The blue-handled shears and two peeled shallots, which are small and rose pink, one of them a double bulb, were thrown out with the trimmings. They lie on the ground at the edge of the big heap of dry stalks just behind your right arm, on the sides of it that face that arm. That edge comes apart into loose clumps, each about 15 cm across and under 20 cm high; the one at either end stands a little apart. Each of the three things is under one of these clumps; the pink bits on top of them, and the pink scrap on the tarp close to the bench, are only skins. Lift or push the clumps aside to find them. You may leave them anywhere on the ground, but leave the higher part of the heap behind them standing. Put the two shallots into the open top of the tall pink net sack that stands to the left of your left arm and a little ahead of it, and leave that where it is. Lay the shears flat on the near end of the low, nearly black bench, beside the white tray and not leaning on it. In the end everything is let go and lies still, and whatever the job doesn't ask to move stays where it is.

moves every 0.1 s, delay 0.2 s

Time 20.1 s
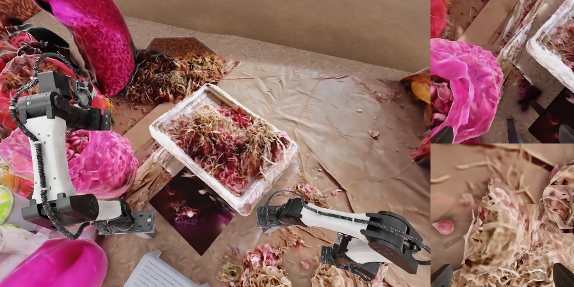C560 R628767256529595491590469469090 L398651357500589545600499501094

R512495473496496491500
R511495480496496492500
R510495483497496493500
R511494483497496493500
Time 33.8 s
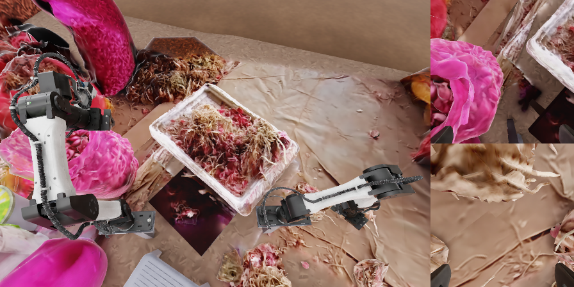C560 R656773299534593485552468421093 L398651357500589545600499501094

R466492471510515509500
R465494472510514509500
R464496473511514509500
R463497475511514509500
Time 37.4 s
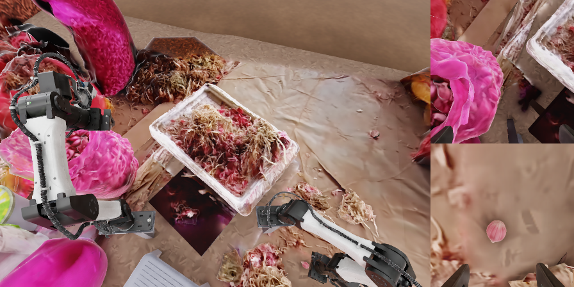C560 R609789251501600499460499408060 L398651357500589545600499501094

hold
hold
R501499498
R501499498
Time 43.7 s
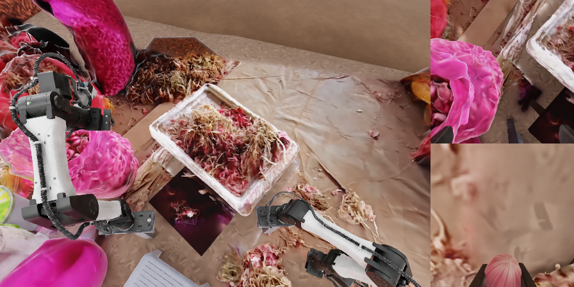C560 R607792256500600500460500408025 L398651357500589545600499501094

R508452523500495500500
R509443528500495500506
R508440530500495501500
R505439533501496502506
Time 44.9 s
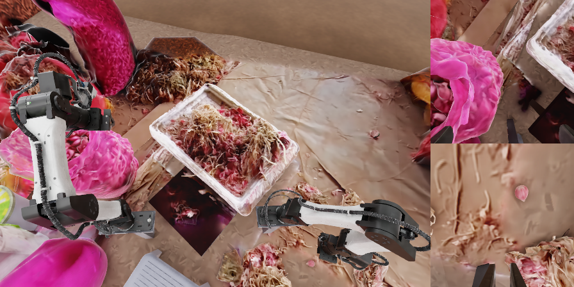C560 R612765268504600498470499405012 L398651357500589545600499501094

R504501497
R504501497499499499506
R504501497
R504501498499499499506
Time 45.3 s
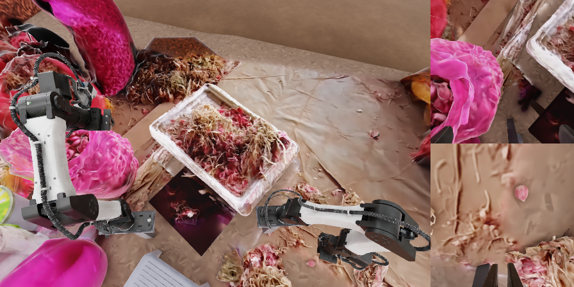C560 R612765268504600498470499404008 L398651357500589545600499501094

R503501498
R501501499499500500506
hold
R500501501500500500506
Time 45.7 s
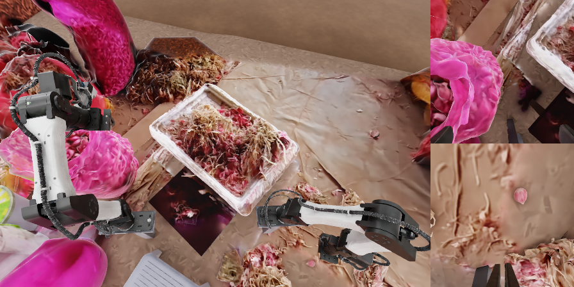C560 R613765267505600497471499404003 L398651357500589545600499501094

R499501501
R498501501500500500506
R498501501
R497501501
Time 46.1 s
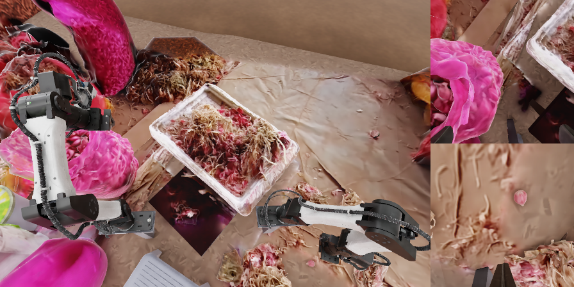C560 R614765267506600497471499404000 L398651357500589545600499501094

R497501502
R498511497501495502523
R499521492501489502523
R503531485501483502525
R507535479500479500513
R510534476499478498518
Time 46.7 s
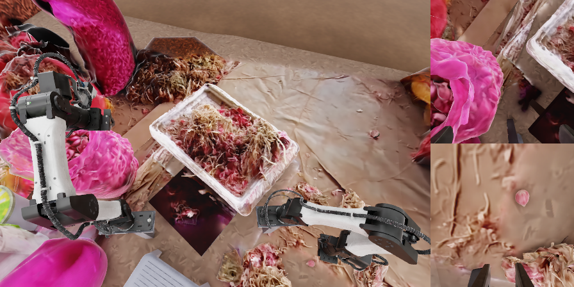C560 R613771267502600499480499402028 L398651357500589545600499501094

R509530478499478498512
R507524483499480498506
R506514488499486498500
R504511491500489499512
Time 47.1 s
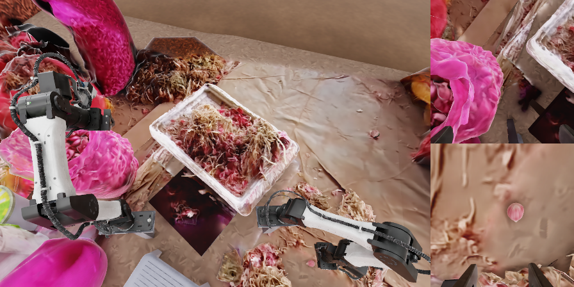C560 R615781261502600499497499400046 L398651357500589545600499501094

R503511492500491499512
R502513491501492499506
R500512493501493500500
R500510494501494500500
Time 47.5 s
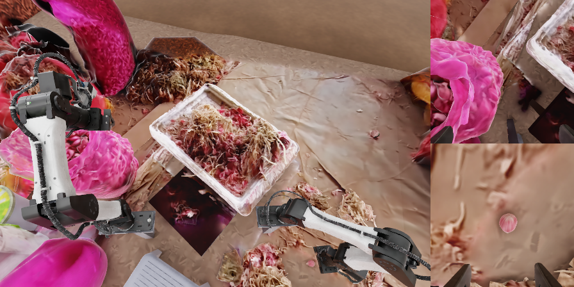C560 R617785258503600498510498401057 L398651357500589545600499501094

R501508495501494500500
R500508495501495500500
R499508496501495500500
R498507497502497500500
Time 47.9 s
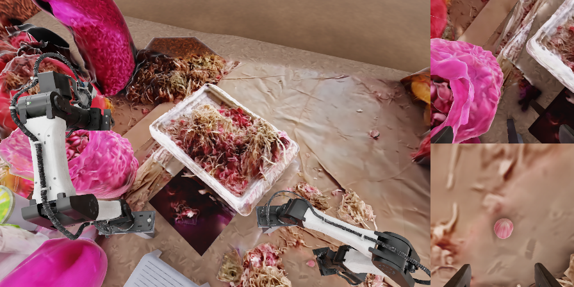C560 R617788256503600498516497401057 L398651357500589545600499501094

R498505498
R498503498
R498502499
R498502501
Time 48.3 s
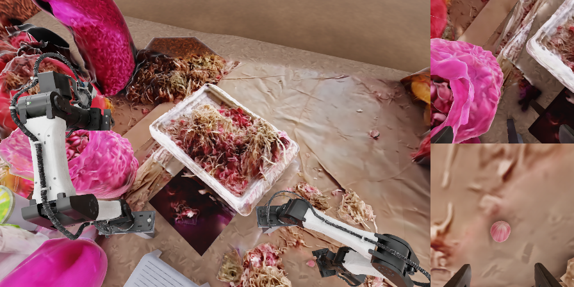C560 R618790255503600498520497402057 L398651357500589545600499501094

R498502501
R498502501
R498501501
R498500502
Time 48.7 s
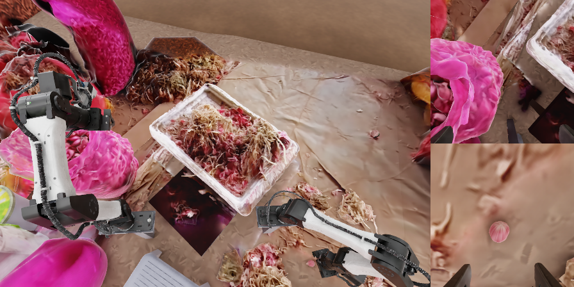C560 R617790255503600498520497402057 L398651357500589545600499501094

R499500503
R499500503
R499500502
R498500502
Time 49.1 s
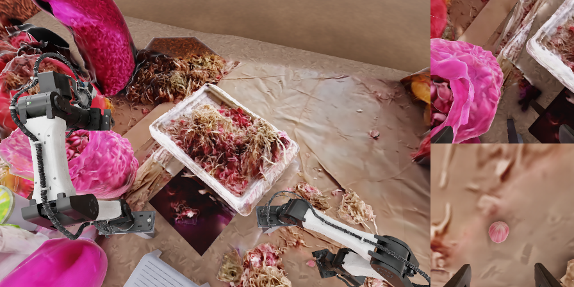C560 R617790255504600499519498402057 L398651357500589545600499501094

R498500502
R498500501
hold
hold
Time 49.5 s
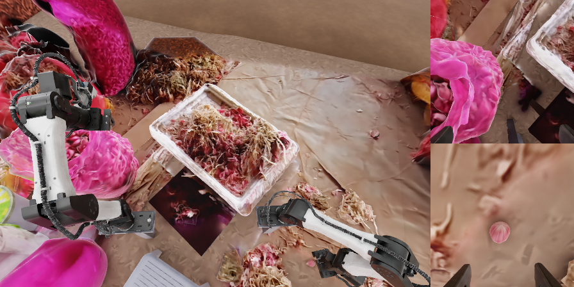C560 R617790255504600499519499402057 L398651357500589545600499501094

hold
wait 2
R499511500500500501500
R497522501500500502500
R495534501500501503500
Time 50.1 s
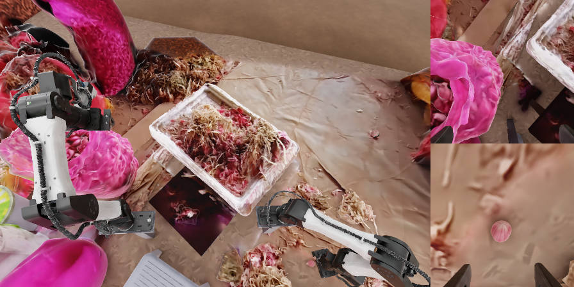C560 R617790255503600500519499402057 L398651357500589545600499501094

R495540500499501503500
R500536496
R504530493496501499500
R506518491495501498500
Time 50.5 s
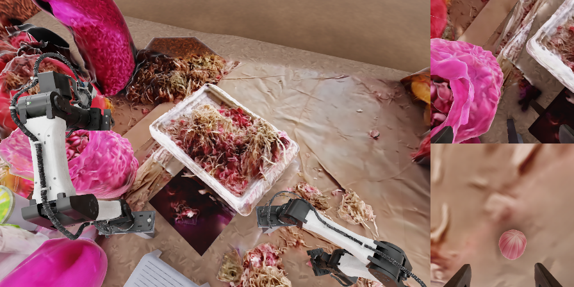C560 R614803258498600504519505402057 L398651357500589545600499501094

R507512491495500498500
R506505491495500498500
R505503492495501498500
R504501493496501499495
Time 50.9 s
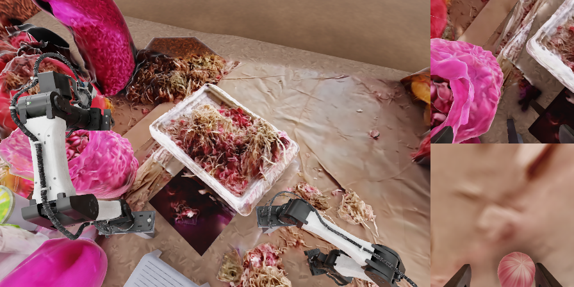C560 R614808258499600504519504402057 L398651357500589545600499501094

R503501494496501499495
R503501494496500499492
R502500494496500499492
R502500495497501500492
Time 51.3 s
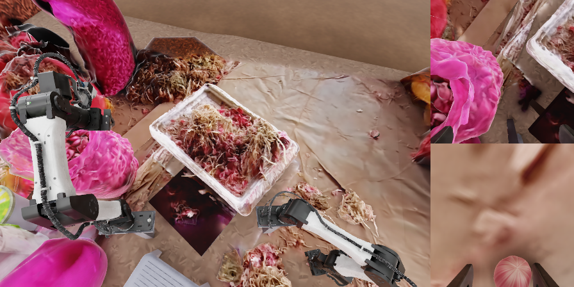C560 R615809257499600503519503402052 L398651357500589545600499501094

R501500496497501500492
R501500498498501500492
R500500499499500500492
R500500500500500500492
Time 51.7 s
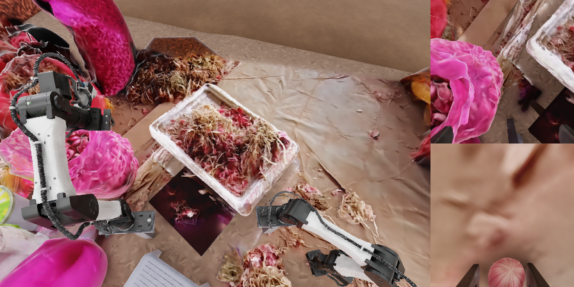C560 R615809256500600501519501402040 L398651357500589545600499501094

R500500500500500500492
R500500501500500500492
R500500501500500500492
R500500501500500500492
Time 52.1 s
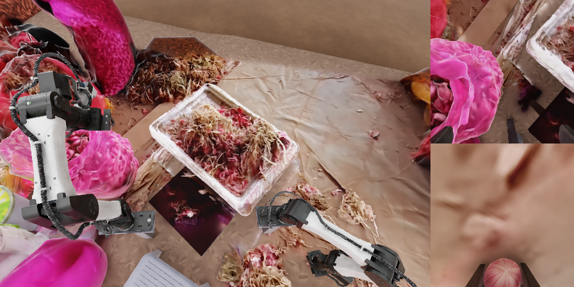C560 R616809255501600500519500402027 L398651357500589545600499501094

R500500500500500500492
R500500500500500500495
R500500500500500500495
R500489501500500500506
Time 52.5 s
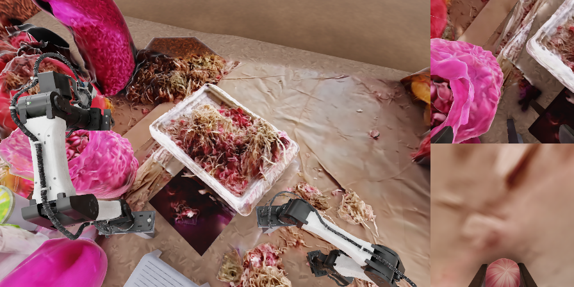C560 R616809255501600500519500402026 L398651357500589545600499501094

R500478502
R501457503
R506438500
R514448494
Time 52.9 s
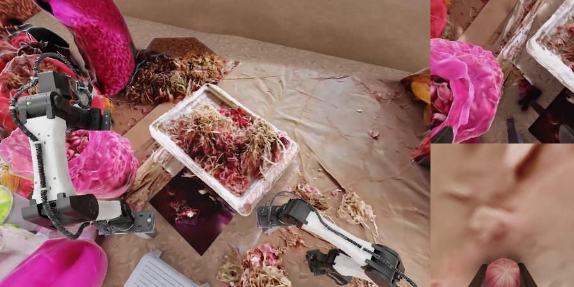C560 R612806258498600501518502402026 L398651357500589545600499501094

R514468492
R504488499
R498495504502500502500
R499495503
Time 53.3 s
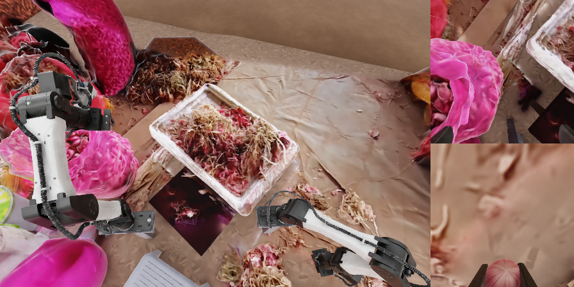C560 R616794256502600498518498402026 L398651357500589545600499501094

R500495502
R501495501
R503495499
R504495498
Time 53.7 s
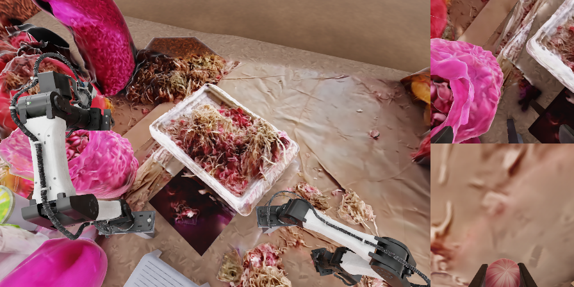C560 R615794257500600500518500402026 L398651357500589545600499501094

R505496497
R504497497
hold
hold
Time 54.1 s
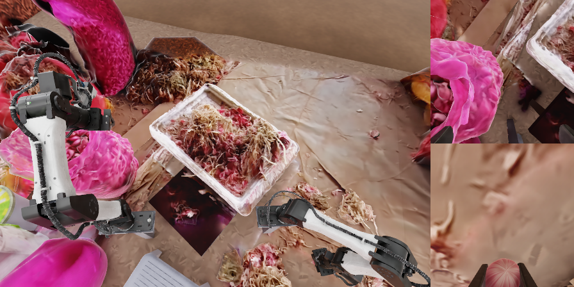C560 R616793257500600500518500402026 L398651357500589545600499501094

hold
R500491505
R500481509500499500500
R500463518500498500500
R502451523500497500500
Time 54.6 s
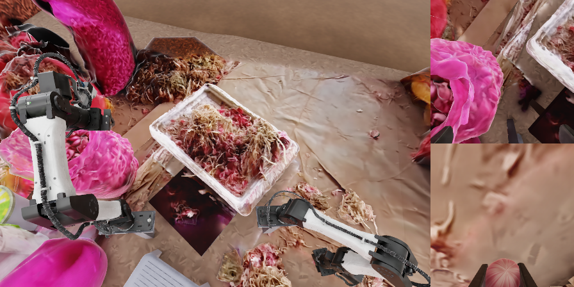C560 R616791257501600500518500402026 L398651357500589545600499501094

R501442528500497501500
R500439530501498501500
R497438533501499502500
R493439534502499504500
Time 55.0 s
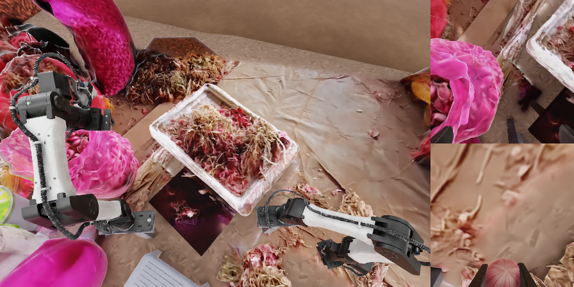C560 R618771266503600498524498403026 L398651357500589545600499501094

R490439536503499505500
R487440536503500506500
R482442539503500508500
R479443541503500509500
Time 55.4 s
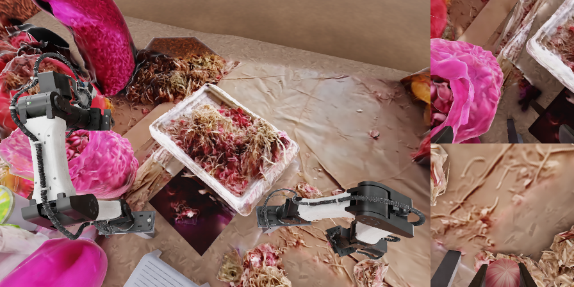C560 R621748276508600497529495404026 L398651357500589545600499501094

R477444542503500509500
R479442540503500508500
R482441541503494505500
R482441542503489503500
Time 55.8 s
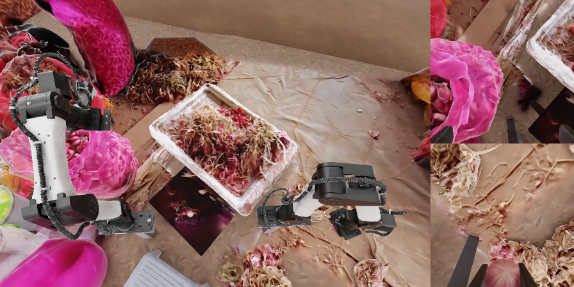C560 R618729289506600499534497406026 L398651357500589545600499501094

R479444545503485502500
R478445546503484501500
R478447548504483500500
R479447549504483500500
